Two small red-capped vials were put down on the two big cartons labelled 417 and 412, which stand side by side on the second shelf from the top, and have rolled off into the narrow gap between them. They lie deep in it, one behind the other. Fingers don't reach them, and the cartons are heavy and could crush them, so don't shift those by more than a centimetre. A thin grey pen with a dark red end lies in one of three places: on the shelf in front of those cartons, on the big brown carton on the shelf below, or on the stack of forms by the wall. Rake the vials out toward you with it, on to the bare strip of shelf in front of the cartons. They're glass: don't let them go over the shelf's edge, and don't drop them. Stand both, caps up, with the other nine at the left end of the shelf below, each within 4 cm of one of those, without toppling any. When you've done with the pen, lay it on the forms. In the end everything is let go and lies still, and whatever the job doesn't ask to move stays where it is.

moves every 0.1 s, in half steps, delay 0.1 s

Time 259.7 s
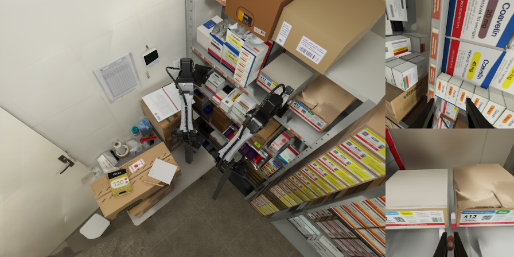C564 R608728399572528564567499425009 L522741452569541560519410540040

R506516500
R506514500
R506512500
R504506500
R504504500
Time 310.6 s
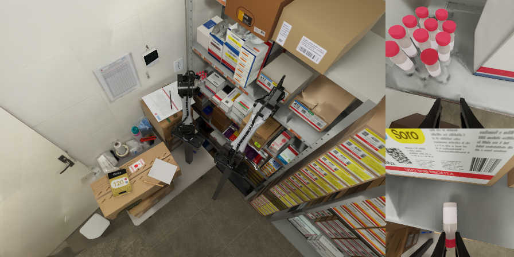C564 R593755410530576558579515440013 L510849503547562563581496442025

R444470528525516527500 L508360510558512499500
R440468527525514527500 L516354502562516500500
R439470526524516529500 L522346502568518498500
R442470527524516529500 L528344500570520499500
R442468527525516531500 L531344497571522496500
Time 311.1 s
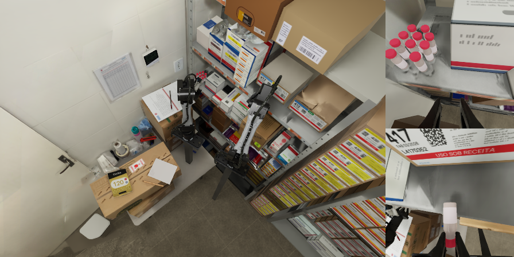C564 R582755414519576562573531439013 L513840495552555566578502437025

R442470529521518533500 L535342491571524496505
R444472532519518533500 L536342488573524495505
R443474535519518533500 L537344484571522496500
R447476540515518535500 L537344479571522494500
R450476547515518535500 L537344475571522494500
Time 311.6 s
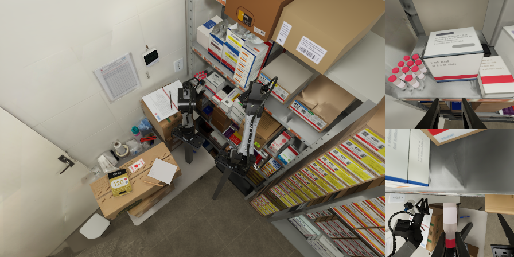C564 R568755418506576564563547438013 L519827486561541568569513429029

R452478553515518535500 L537346473570522492500
R456476558515516535500 L539350468567522491500
R458476559515516533500 L539352462567522491500
R459478561515512533500 L537354458567522489500
R461478556513510529500 L537354456566522488505
